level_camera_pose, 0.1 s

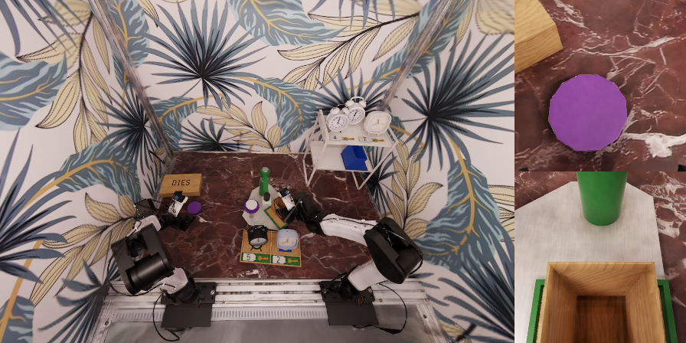R 142 819 429, -44 68 59, 80 1 59, 53. L -310 828 398, 39 69 61, 86 -5 -50, 86. Camera 887, 2 79 62, 100 -3 0
R536705357456568559580501559053 L423707349539569561586495450086

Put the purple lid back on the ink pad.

R536705357456568559580501559038 L421706351536568564587500451087
